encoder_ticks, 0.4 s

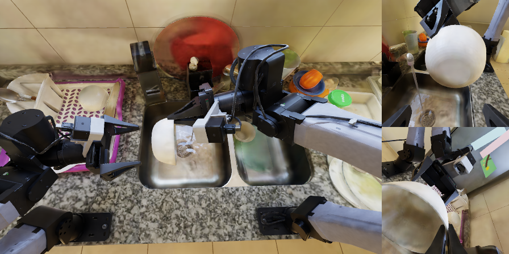R joints 33 82 51 8 -64 -72, 218 17 391, -15 97 -17, 62 23 75, 4. L joints -13 50 17 12 67 17, 180 113 332, 15 -98 -16, -99 -16 6, 89. Camera 51 -11 710, 42 -2 -91, -3 -100 1
2422,2982,2624,2134,1322,1227,4,1896,2620,2245,2182,2808,2238,89

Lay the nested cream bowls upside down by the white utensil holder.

2423,2974,2645,2186,1293,1241,0,1872,2649,2225,2332,2830,2177,91
